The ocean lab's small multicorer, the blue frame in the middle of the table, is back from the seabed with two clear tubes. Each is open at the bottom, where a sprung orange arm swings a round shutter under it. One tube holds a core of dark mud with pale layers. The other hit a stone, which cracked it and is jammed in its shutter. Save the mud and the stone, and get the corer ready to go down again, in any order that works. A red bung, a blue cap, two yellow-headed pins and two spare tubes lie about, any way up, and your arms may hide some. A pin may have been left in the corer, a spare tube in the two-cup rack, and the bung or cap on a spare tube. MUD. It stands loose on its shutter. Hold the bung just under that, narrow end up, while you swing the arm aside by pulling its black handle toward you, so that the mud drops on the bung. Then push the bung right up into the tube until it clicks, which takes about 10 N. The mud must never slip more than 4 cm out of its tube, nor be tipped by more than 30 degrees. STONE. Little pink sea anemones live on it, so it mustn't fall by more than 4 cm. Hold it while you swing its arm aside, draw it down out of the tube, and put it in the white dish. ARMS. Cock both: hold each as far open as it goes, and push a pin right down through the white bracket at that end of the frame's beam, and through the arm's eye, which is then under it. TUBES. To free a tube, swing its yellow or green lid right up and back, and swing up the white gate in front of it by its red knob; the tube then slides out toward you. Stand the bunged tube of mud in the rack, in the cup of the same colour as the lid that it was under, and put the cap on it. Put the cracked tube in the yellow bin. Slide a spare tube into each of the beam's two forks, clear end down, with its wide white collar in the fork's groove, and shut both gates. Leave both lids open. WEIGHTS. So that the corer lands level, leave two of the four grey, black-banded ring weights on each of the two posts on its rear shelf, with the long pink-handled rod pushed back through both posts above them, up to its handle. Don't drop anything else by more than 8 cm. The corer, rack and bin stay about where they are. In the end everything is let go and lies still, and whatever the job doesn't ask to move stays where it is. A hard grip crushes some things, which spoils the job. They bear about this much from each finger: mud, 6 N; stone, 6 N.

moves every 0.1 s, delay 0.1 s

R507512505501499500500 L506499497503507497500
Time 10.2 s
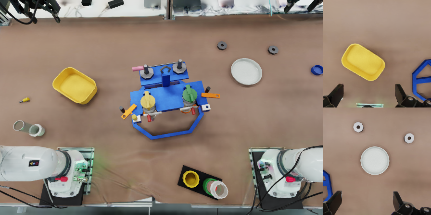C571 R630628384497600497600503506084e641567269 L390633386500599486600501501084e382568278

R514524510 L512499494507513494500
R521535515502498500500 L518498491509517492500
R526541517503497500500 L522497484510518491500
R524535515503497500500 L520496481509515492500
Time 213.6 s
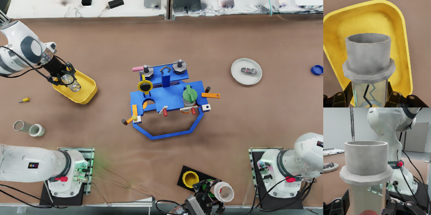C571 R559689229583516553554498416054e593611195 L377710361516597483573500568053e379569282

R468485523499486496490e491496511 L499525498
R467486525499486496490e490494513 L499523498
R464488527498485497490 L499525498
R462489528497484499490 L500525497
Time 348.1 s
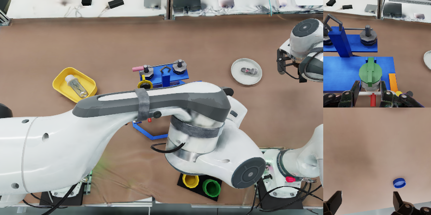C571 R678691357558582497516492598084e689581266 L532647306491573567599499515036e419574253

R545505543500500494500 L498502495494500501500
R537501539500499495500 L499500492494500500500
R538502539500500496500 L499499491494500500500
R539504540500500497500 L499499491494500500500
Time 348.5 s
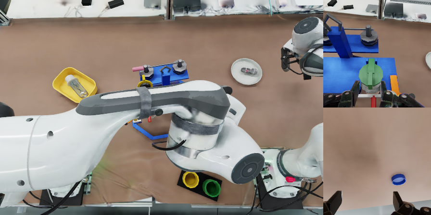C571 R688696362560580493518495598084e688582272 L532648307490573567599499515036e419575254

R543507542500500498500 L499499491494500500500
R533504537 L499499491494500500500
R533507537501500500500 L499499491494500500500
R534512538501500502500 L499497493495501500500
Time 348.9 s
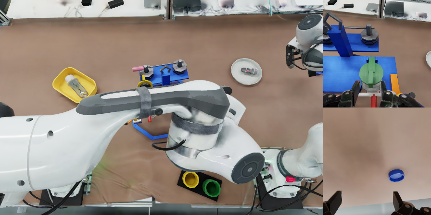C571 R699698367562578489521497598084e689585277 L532649306490575566599499516036e419575254

R538517540501500503500 L500496496497501501500
R530516536501500504500 L499495498
R530520536501500506500 L499496498
R532522538501501506500 L499496498
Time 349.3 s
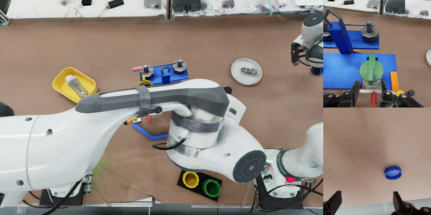C571 R708702371560579487523498597084e692589280 L532648305490576564599499517036e419575254

R533520538501501506500 L499496498
R536522540501501506500 L498496498
R537524540502501507500 L498496498
R537524539502501507500 L498497498
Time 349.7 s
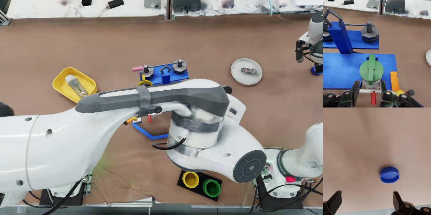C571 R716707376555582485526500597084e697595282 L532648305490576564599499517036e419575254

R536524537502501507500 L498497498
R527518532502500505500 L498497498
R524517530502500504500 L498497498
R522515528502499503500 L498497498
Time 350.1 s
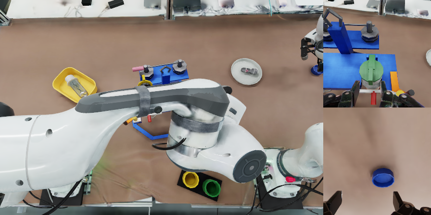C571 R723713380549586484529501596084e702602284 L532648305490576564599499516036e419575254

R519511525e505519513 L498496499
R519511523e505517512 L498497499
R518511520 L498497499
R517510519 L497498499
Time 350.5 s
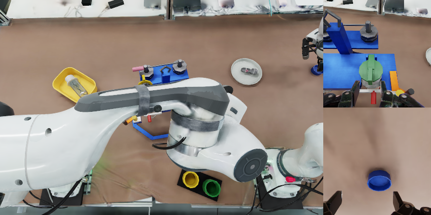C571 R726716382547587484529502596084e703605286 L532648305490576564599500515036e419575254

R516510519 L497498498
R516511518 L497499498
R516511518 L497498498
R516511518 L497498499
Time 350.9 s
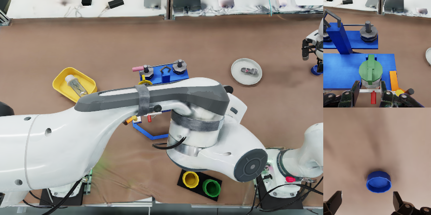C571 R727719382547587484529502596084e704606286 L532648305490576564599500515036e419575254

R515509518 L497498499
R514506518 L497499499
R513503519 L497499499
R512502519502498499500 L497499499
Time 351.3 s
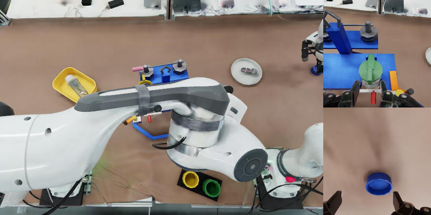C571 R728720382546587484530502595084e704607286 L532648305490576564599500515036e419575254

R512502519502498499500 L497499499
R512502518502498499500 L497499499
R511502518502498499500 L497498499
R511502517502498499500 L498498499
R511502517
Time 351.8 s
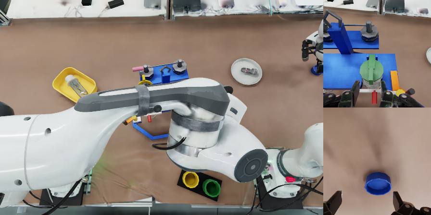C571 R728720382546587484530502595084e704607286 L532648305490576564599500515036e419575254

R511502517
R511502517
R511502517
R510503515
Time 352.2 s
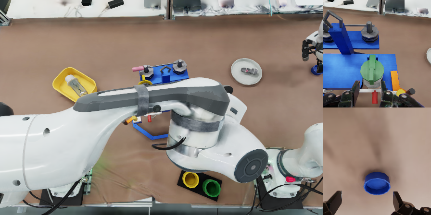C571 R729720384547587485529501596084e705608287 L532647305490576564599500516036e419574254

R507503511
R504503506
R501500503
R500498500
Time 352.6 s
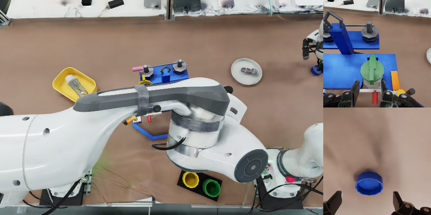C571 R731722387547587486528500596084e705611288 L532647305490576564599500516036e419574254

R500496499
R500496498
R500496498
R500496497
R500496497
R500496497
R500496497
R500496497
R506505495 L499507507
R512515492 L498514513
R516523491 L497520518
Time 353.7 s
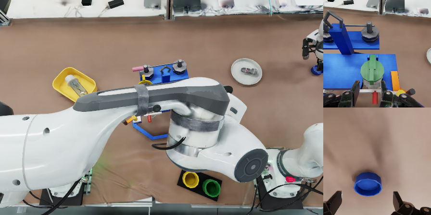C571 R733722386548587486528500596084e706612288 L531648306489576564599501516036e419574254

R517530492 L498526520
R512529495 L501526518
R509525498 L502524516
R506519501 L504517511
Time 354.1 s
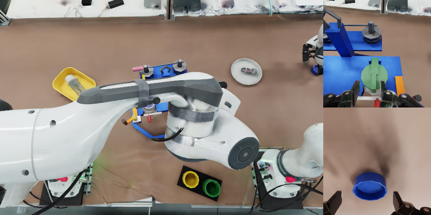C571 R737730383549586485527501596084e707614288 L529653310488577563599502517036e419575255

R506515502 L505512507
R504510503 L506508505501502498464
R502506503 L506507504501502498464
R501504503 L505507504501502498465
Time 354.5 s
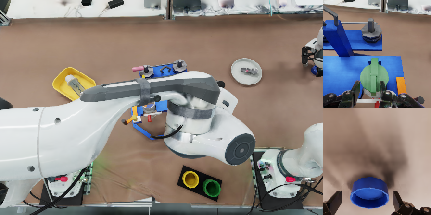C571 R739733383548586485528501596084e708616288 L530654311488577562599502517019e420575256

R500502503 L504507505501501499481
R500502503 L500507504502501500490
R500502503 L500507504502501500490
R500502503 L500507504502501500490
R500502503 L500507504
R500502502 L500507504
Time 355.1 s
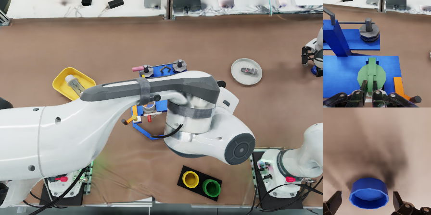C571 R739733383548587486528501596084e708617288 L531654311490577562599500516009e420575256

R500502501 L500507504
R500502501 L500506504
L500505504
L500504505
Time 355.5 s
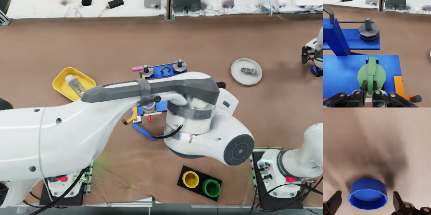C571 R739733383548587486528500596084e708617288 L531655311490577563599501515009e420575256

L500503505
L500503505
L500503505
L500503505
L500503505
L500503505
L500503505
L500503505
L500497508497499499490
L499492510493499498490
L499486513488499497490
L498481516484499497490
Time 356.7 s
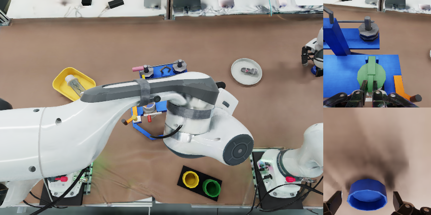C571 R739734384547587486528500596084e708617288 L531655311491579560599500515009e419574256

L497478521482499497490
L497475525482499497490
L496475530482499497490
L495474535483499497490
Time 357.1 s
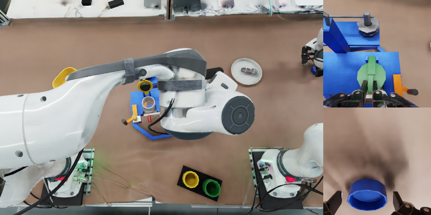C571 R739734384547587486528500596084e708617288 L530651312493590543599500515009e417574259

L494475541484499497490
L493477546485500498490
L492480551485500498490
L491483556486500499490
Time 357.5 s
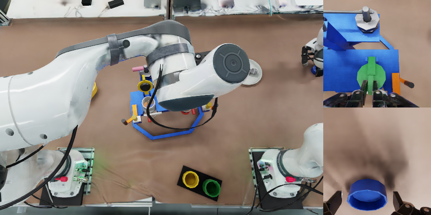C571 R739734384547587486528500596084e708617288 L530648315498597523599499515010e416573263

L491489558486499499490
L491497556486499500490
L492506551486500501490
L493512544486500502490
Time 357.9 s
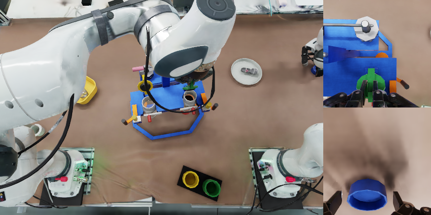C571 R739734384547587486528500596084e708617288 L529643325503600508599496515010e417574267

L494514533490500503490
L500500500500500500490
L500500500
L500500498
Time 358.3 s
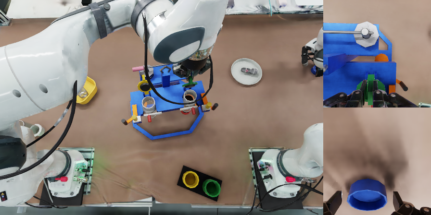C571 R739734384547587486528500596084e708617288 L528643327503600505599496516010e418575269

L500500498
hold
hold
hold
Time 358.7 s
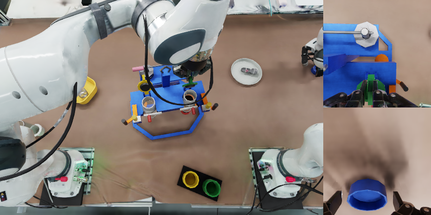C571 R739734384547587486528500596084e708617288 L528643327503600507599496515010e418575268

hold
hold
hold
hold
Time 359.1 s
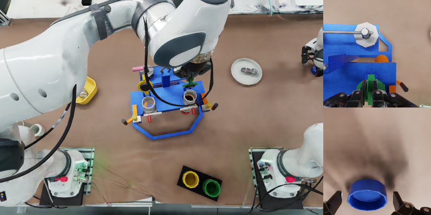C571 R739734384547587486528500596084e708617288 L528643327503600508599496515010e418575268

hold
R500500500500500500460 L499503506497500501490
R500500500500500500460 L498507513496500502490
R500500500500500500460 L497510519493500502490
R500500500500500500460 L496513525491500503490
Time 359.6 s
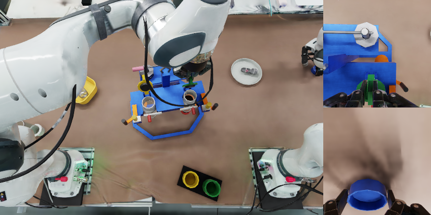C571 R739734384548587486528500596064e708617288 L528643327503600507599496516010e418575268

R500500500500500500460 L495516528489500503490
R500500500500500500460 L495519531488501503490
R500500500500500500460 L495521532488501503490
L495522531489502503490
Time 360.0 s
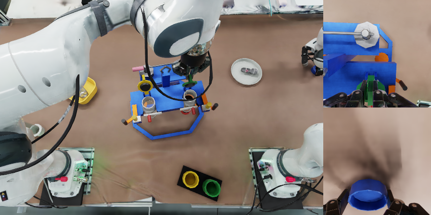C571 R739734384548587486528500596064e708617288 L528643330504600498598496518010e420577271

L495523527489502503490
L497522521489503502490
L498519513491503502490
L499516508493504503490
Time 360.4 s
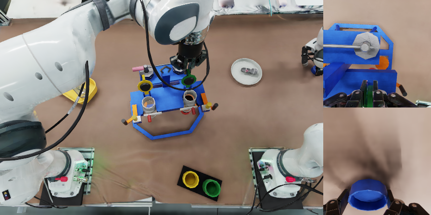C571 R739734384548587486528500596064e708617288 L527646337505600493598497519010e422580275

R500487500 L500513503494504503490
R500474500 L500511501495504503490
R496464498501500505490 L500511500495504502490
R493456493502499511490 L500510500495504502490
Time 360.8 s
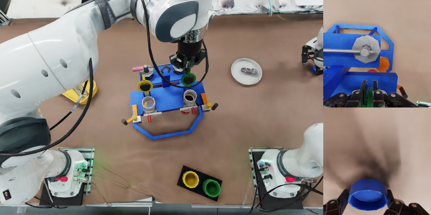C571 R738731386547587488528498596064e709616287 L527647337504600492598497519010e423580276

R488462485502498518490 L500510500495504502490
R483472480503497523490 L500510500495504502490
R478482478504496526490 L500510500495504502490
R474489478504495527490 L500510500495504502490
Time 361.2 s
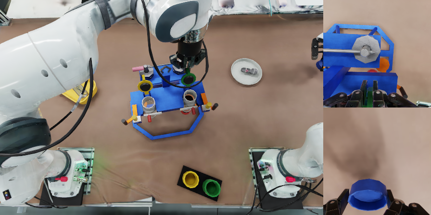C571 R737722384531595493528498596064e711613279 L527647337504600492598497519010e423580276

R470491481505495528490 L500510500495504502490
R466493485506494530490 L500510500495504502490
R464494489507494531490 L500510500495504502490
R463494491507494532490 L500510500495504502490
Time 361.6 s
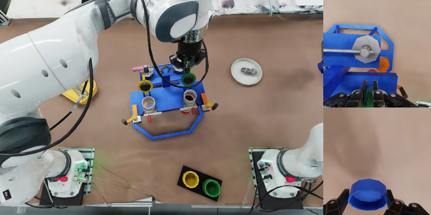C571 R732720380508600498525500597064e715614268 L527647337504600492598497519010e423580276

R462494493508494533490 L500510500495504502490
R461493495508494533490 L500510499495504502490
R461491496508493533490 L500510499495504502490
R462490497508493533490 L500510500495504502490
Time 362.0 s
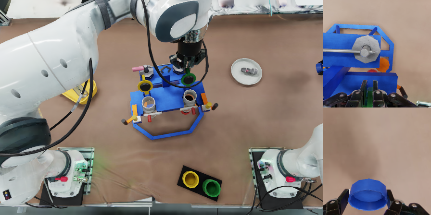C571 R724719377482598504522500598064e719621260 L527647337504600492598497519010e423580276

R462488499508493533490 L500510500495504502490
R462487501508493533490 L500510499495504502490
R461487502508493533490 L500510499495504502490
R461486504508492534490 L500510499495504502490
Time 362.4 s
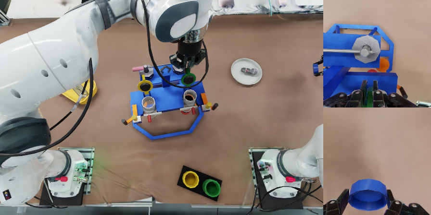C571 R717719376456590508517500599064e722631257 L527647337504600492598497519010e423580276

R460485506508492533490 L500510499495504502490
R460484508508492533490 L500510499495504502490
R460484512506492531490e500529519 L500510499495504502490
R460484515505492530490e498523527 L500510499495504502490
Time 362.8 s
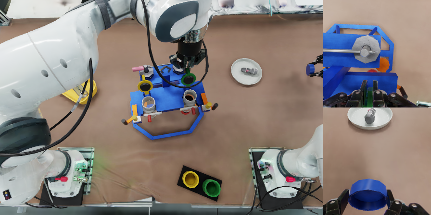C571 R708719376433574508512500599064e723641258 L527647338504600492598497519010e423580276

R464485518504492526490 L500510499495504502490
R467486519502492523490 L500510499495504502490
R471490519502494519490 L500510499495504502490
R475494518502495517490e492507534 L500510499495504502490
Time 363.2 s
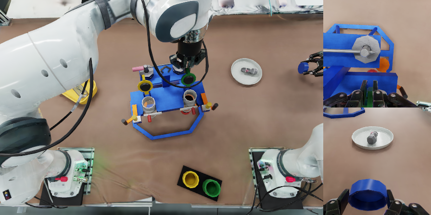C571 R699719380419559503505502600064e722646266 L527647338504600492598497519010e423580276

R482498513502497514490e493501526 L500510499495504502490
R490501507503497510490 L500510499495504502490
R496501503503498506490 L500510499495504502490
R497498502503498505490 L500510499495504502490
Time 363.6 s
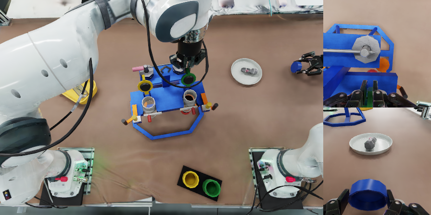C571 R695724383415553501503503600064e721649273 L527647338504600492598497519010e423580276

R497493501503499505490e498488507 L500510499495503502490
R496493502503499505490e498487508 L500510499495503502490
R497494503503499504490 L500510499495504502490
R498494504503499502490 L500510499495504502490
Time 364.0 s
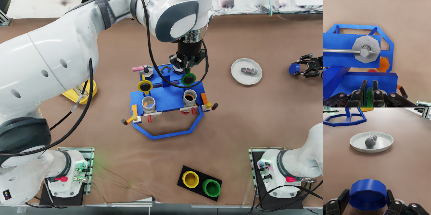C571 R695728382414551501503503600064e720650275 L527647338504600492598497519010e423580276

R498493505504499502490 L500510499495503502490
R499495505504499502490 L500510499495503502490
R499498504504499502490e497485509 L500510499495504502490
R499498504503499501490e497483510 L500510499495503502490
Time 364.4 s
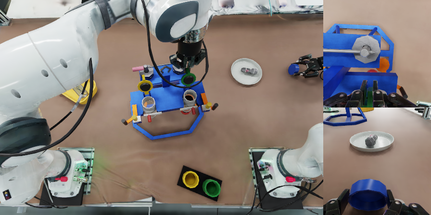C571 R695728383413549501503502600064e720649276 L527647338504600492598497519010e423580276

R499498504503499500490 L500510499495503502490
R499499504503499499490 L500510499495503502490
R499499504503499499490 L500510499495504502490
R499498504503500500490 L500510499495503502490
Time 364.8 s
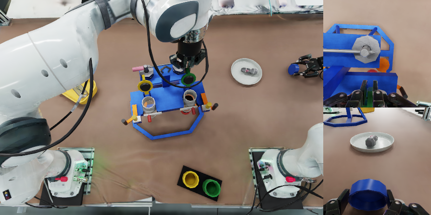C571 R695728383413549500502503600064e719648277 L527647338504600492598497519010e423580276

R500498504503500500490 L500510499495503502490
R500498504503500501490 L500510499495503502490
R500498504503500500490 L500510499495503502490
R500498504503500500490 L500510499495503502490
R499498504503500500490 L500510499495503502490
R500498504503500500490 L500510499495503502490
R499498504503500500490 L500510499495503502490
R499498504503500500490 L500510499495503502490
R499498504503500500490 L500510499495504502490
R499498504503500500521 L500510499495504502520
R500498504503500500521 L500510499495503502520
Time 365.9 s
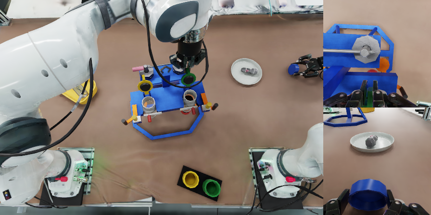C571 R695728383413549501502503600064e719647277 L527647338504600492598497519010e424581276

R500498503503500500521 L500510499495503502520
R499497502502500500515 L502506499495504501510
R497491501 L504498498496504500500
R498487501 L505492497496504499500
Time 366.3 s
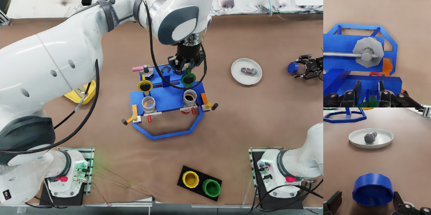C571 R695731384414551502503501600085e719647278 L525652338501600491598501519030e425582277

R498486500 L505489497496504498500
R498486500502499502500 L505489497496504498500
R498486500502499503500 L505489497496504498500
R498486500 L505489497496504498500
